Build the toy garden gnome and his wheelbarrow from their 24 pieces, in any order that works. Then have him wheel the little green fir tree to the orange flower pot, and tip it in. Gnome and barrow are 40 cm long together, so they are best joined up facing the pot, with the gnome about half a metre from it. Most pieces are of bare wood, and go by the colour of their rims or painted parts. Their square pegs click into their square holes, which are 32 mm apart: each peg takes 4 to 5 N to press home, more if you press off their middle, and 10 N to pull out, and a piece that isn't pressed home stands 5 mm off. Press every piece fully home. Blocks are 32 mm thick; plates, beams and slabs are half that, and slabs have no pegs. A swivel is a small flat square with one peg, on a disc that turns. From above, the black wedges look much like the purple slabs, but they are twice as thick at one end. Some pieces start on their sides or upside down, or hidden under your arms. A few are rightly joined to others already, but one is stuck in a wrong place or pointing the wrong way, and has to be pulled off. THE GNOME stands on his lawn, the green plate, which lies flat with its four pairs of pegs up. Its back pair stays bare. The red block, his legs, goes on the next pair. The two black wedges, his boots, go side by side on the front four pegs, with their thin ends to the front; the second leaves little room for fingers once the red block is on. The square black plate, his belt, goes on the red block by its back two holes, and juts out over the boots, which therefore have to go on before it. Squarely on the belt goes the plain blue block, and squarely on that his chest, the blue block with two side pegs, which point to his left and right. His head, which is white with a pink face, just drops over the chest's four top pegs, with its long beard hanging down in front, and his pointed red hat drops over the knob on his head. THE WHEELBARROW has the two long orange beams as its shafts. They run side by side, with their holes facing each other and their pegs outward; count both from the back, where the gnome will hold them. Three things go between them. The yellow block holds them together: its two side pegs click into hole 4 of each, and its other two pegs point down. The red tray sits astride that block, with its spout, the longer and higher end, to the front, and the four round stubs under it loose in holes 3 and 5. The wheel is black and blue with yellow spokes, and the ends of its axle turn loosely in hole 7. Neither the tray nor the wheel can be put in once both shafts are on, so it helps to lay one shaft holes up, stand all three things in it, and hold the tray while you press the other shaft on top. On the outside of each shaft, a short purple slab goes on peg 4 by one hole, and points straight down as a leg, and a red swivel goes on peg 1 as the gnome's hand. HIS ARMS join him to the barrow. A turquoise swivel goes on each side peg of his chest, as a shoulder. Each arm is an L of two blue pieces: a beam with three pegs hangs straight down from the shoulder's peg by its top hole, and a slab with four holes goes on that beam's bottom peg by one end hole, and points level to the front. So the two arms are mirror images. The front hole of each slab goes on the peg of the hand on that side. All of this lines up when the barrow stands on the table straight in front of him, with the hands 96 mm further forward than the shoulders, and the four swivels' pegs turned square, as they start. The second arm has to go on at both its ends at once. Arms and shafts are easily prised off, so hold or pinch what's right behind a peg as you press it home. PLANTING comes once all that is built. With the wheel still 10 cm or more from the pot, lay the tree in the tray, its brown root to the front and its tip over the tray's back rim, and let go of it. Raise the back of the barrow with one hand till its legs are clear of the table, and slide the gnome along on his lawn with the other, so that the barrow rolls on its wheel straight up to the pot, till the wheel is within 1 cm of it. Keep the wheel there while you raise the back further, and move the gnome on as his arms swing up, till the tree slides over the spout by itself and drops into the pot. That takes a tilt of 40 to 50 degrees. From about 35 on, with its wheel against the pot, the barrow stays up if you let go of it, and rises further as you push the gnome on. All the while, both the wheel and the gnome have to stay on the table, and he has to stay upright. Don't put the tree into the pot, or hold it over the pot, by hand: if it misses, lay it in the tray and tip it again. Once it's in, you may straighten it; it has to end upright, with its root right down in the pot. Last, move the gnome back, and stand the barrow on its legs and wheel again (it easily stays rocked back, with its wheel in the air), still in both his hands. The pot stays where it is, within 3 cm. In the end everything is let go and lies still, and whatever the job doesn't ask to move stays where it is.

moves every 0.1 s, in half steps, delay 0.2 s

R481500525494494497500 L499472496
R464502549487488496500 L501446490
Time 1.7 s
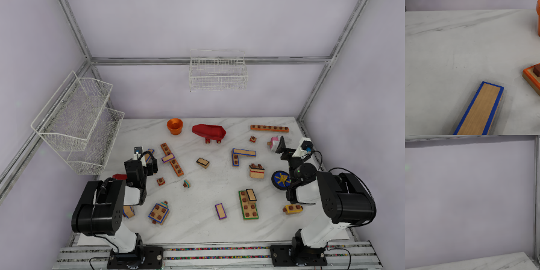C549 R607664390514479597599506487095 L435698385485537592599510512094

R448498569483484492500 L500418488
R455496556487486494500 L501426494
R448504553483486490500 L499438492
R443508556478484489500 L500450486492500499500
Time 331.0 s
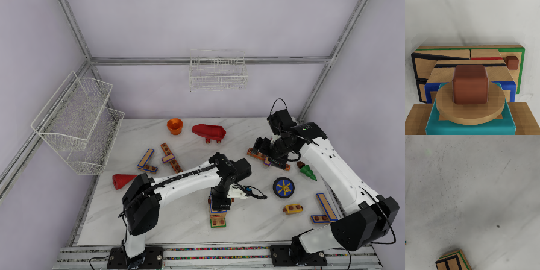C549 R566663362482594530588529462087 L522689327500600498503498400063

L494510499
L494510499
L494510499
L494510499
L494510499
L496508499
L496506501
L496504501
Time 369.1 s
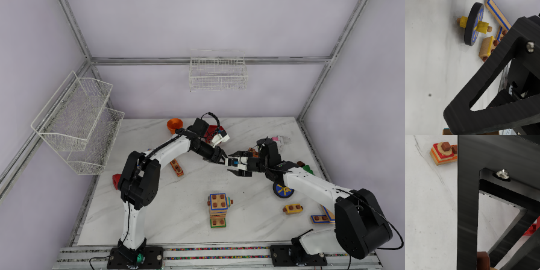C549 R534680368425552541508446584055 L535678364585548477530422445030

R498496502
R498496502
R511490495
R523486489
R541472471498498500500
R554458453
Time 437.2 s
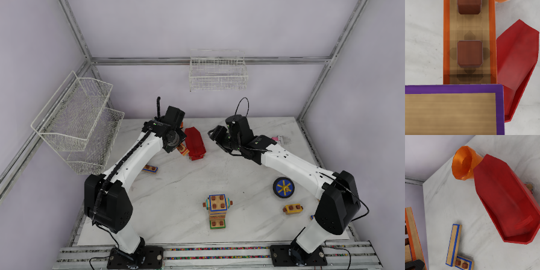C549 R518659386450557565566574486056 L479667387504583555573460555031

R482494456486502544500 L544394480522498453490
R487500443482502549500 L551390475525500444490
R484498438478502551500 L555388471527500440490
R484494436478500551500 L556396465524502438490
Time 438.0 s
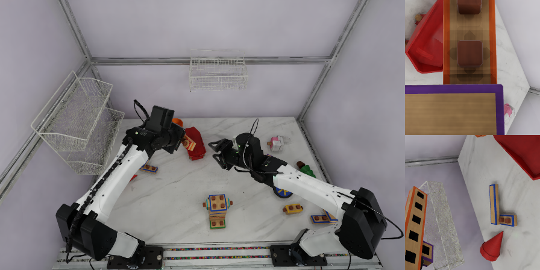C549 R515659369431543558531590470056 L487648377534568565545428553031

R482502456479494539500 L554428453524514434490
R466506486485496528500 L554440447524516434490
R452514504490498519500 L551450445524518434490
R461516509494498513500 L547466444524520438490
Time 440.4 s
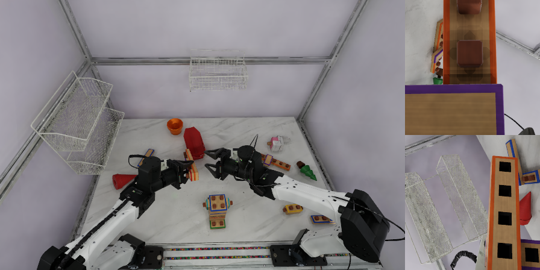C549 R508661361420530551507590458056 L498665355573530561496412547031

L511450495519508490490
L511450495519508490490
L511450495519506490490
L512452496519506491490
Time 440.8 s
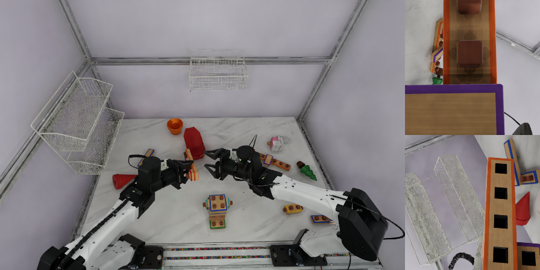C549 R508662361420531551508590457056 L498664355573530561496412547031

L510452497519506491490
L510452497519506491490
L510452497519506491490
L510452497519506491490
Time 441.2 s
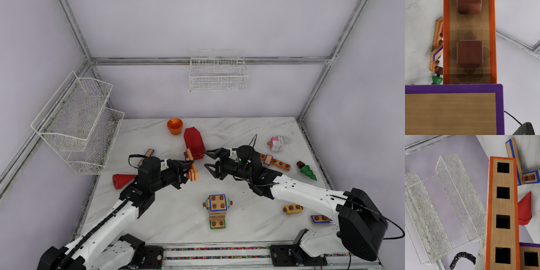C549 R508661361419531551507590457056 L498664355574529561496412547031

L510452497519506491490
L510456497517506492490
L508464497513504494490
L506478497508502497490
L504486499
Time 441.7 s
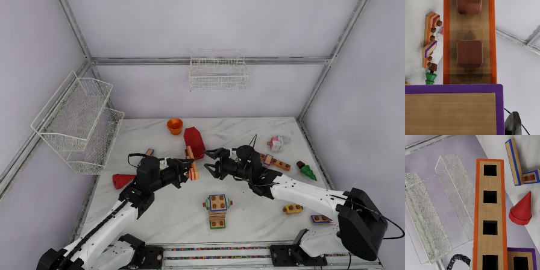C549 R508661361419531551507590457056 L499661355575524561494410543031

L502488500
L502488502
L502488502
L502488502
L502488502
L502488502
L502488502
L500488502
L500488502
L498490502
L498490502
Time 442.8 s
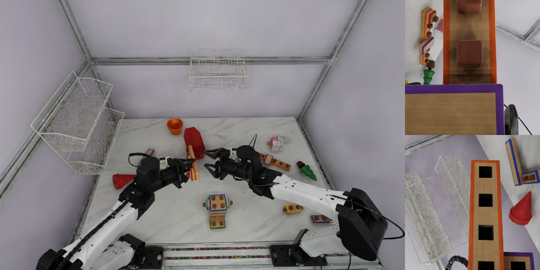C549 R508661361419531551507590457056 L499660354576523561494409542031

L499490504
L499490504
L499490504
L499490504
L499490504
L499490504
L499490504
L498492502
L500498502
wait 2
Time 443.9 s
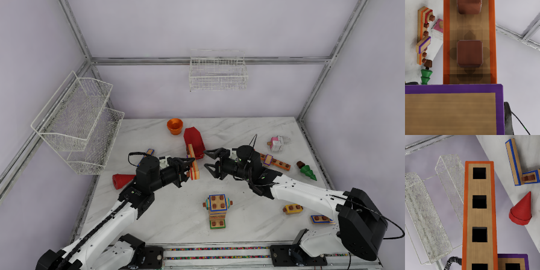C549 R508661361419531551507590457056 L500658354576522561494409541031

R481510510
R464516519498500500500
R457520524
R467512512
R473502510
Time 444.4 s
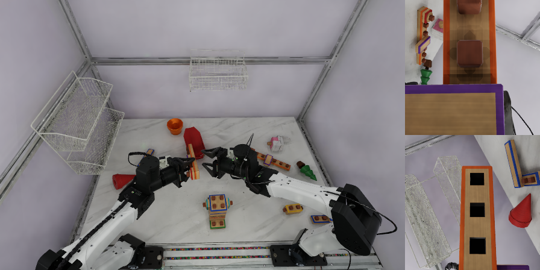C549 R505664363419532550508589456056 L500658354576522561494409541031

R477496513
R476498515
R479504513
R487504508
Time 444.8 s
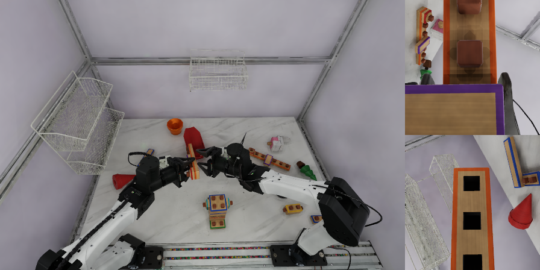C549 R500665365419531549508589456056 L500658355576522561494409540031

R489502507
R487502508
R483502508
R483506508
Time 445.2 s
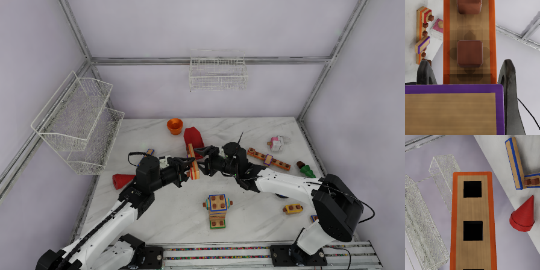C549 R498666367419531549508589456056 L500658354576522561494409540031

R489504505
R495502505
hold
hold
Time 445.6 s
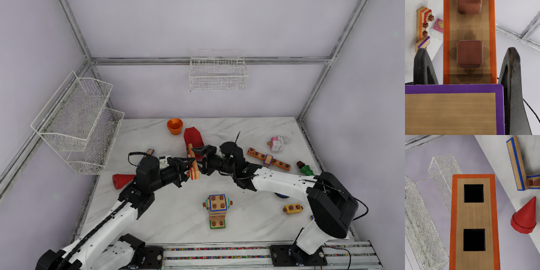C549 R496666368419531549508589456056 L500658354576522561494409540031

hold
R498502500500502500460
R498502500500502500460
R498500500500502500463
R500502500498502498470
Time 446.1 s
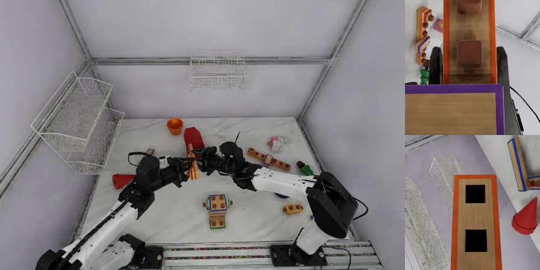C549 R496666368419531549507590456034 L500658354576522561494409540031

R500502500498502498470
R498502500498502498470
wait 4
L498500500500500500525
L498500500500500500525
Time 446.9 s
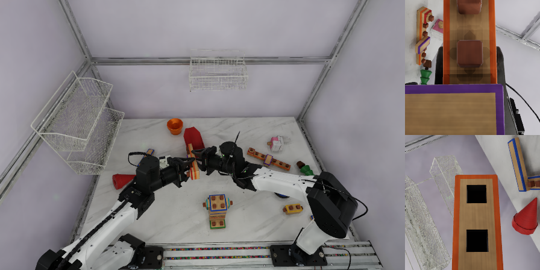C549 R496666368419531549507590456031 L500658355576522561494409540031

L498502500500500500522
L498506498
R504498501 L498508498
R504498501 L498510498
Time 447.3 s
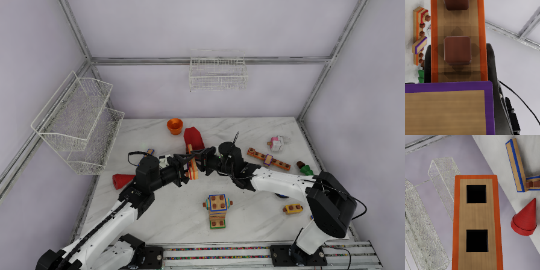C549 R495667368420532550508589455031 L500657355576520561493408539055

R504496499 L498510498
R504498501 L498510498
R504496501 L498510498
R504496501 L498510498
R504498499 L485506492
R504496499 L472504485
R504496501 L453496468497500504500
R504496501 L436492454495500505500
R504498499 L445498453493500505500
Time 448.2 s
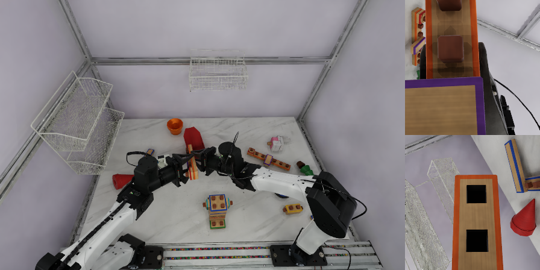C549 R495667368420532550508589455031 L496655354575519563493408537055

R516508516506504487490 L455500465493500511500
R528516533511510472490 L465508480490500517500
R538528542513512460490 L460498505491492527500
R540538543514512452490 L456486520496486535500
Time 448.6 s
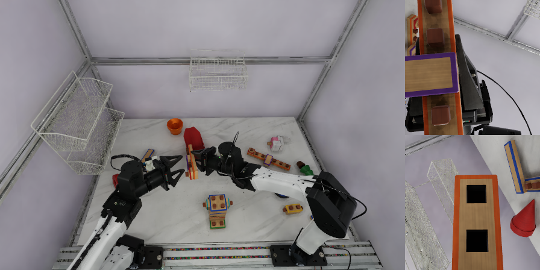C549 R495667368421534551509589455031 L488651349573518566493406534055

R548554542513512446490 L453486526495484543500
R553566538511512442490 L443494529494482547500
R559568533510510438490 L454512518493486537500
R560564531510508438490 L470524504491490523500
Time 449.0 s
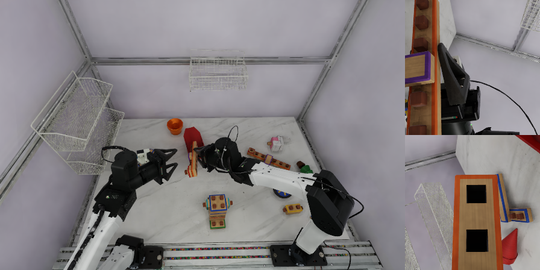C549 R499670374432545558524588459031 L483644353566527570505405531055

R564560528510506438490 L485532494490496513500
R566560526510504438490 L489524491491496507500
R569560521508502438490 L493516493493498505500
R569560519506502437490 L493514493492498503500
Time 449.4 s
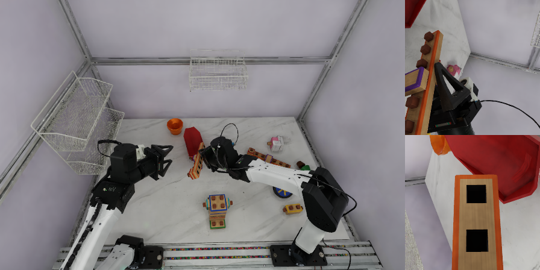C549 R506679378448559562545580461031 L479645356559536573515407534055

R571556517504500437490 L495510493494498503500
R573554517504498437490 L495508495
R576554512502498437490 L495508495
R578554510502496437490 L495508495
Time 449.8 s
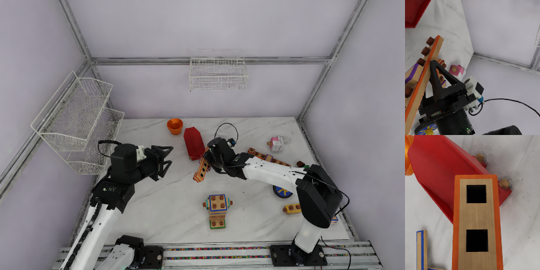C549 R513686380466569564565567463031 L479646355558537572516408535055

R578554508500496436490 L495508495
R577552506500494436490 L495506495
R577548506498494436490 L495508495
R579546504496492436490 L497506494
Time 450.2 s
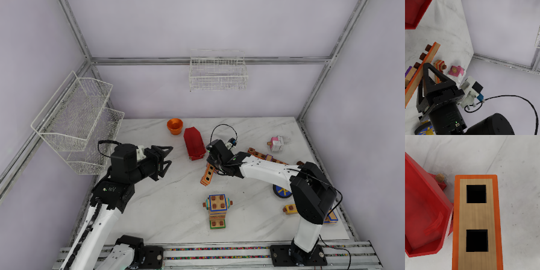C549 R522693382485575565581547465031 L479646356558537573516408535055

R579546504494492436490 L497504494
R579546502494490436490 L497504494
R564534500494492450490 L498504496
R554534499495494460490 L498502496
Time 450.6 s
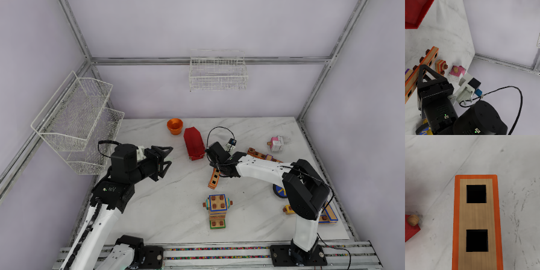C549 R530700382502577564592524468031 L479647355558538572516408535055

R546534498496496468490 L498502496
R542536499496498472490 L498504496
R538540497495498476490 L498502496
R536540495495500480490 L498502496
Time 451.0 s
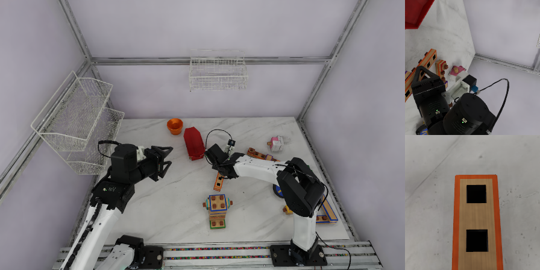C549 R534704383512577563595509471031 L479647355558538572516408536055

R532538496496500484490 L498504496
R531538494496500486490 L498502496
R531538494496500486490 L498502496
R531538494496500486490 L498502496
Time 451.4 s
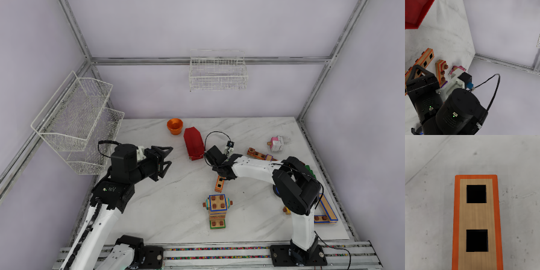C549 R535707383515577563596505472031 L479647355558538572516408536055

R531536494496500488490 L498502496
R531530494496502488490 L498502496
R529524494496502488490 L498502496
R529520494496502488490
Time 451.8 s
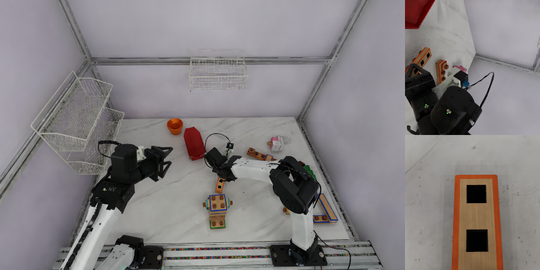C549 R535710383515576563596504473031 L478647355558538572516408536055

R528518494496502488490
R528516494499502490490 L500496498
R528516494499502490490 L500496498
R528518494497502490490 L500496498
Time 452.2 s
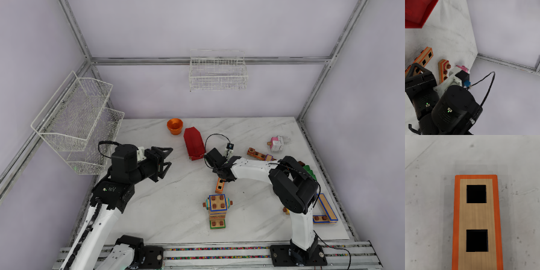C549 R536711383516576563596503472031 L478648355557539572516409537055

R529518492496500488490 L500496500
R529518490496500488490
R529518490496502488490
R529518490496502488490
R529518490496502488490
R529518490495502489490
R529518490495502489490
R529518490495502489490
R529518490495502489490
R527518490495500489490
